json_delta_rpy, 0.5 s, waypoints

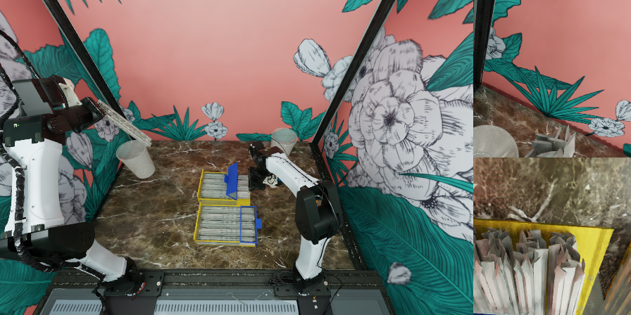R 353 -132 101, 4 25 -97, -100 2 -4, 26. L 453 397 443, 90 7 -42, 26 -88 41, 9. Camera -52 -61 799, 64 -1 -77, 0 -100 1

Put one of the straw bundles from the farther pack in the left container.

{"right": {"position": {"x": -6.8, "y": 3.2, "z": -9.1}, "rotation": {"roll": 0.3, "pitch": 2.9, "yaw": -0.8}, "grip": 0.28}, "left": {"position": {"x": 17.8, "y": 53.8, "z": 10.1}, "rotation": {"roll": 13.3, "pitch": -4.9, "yaw": -4.5}, "grip": 0.05}}
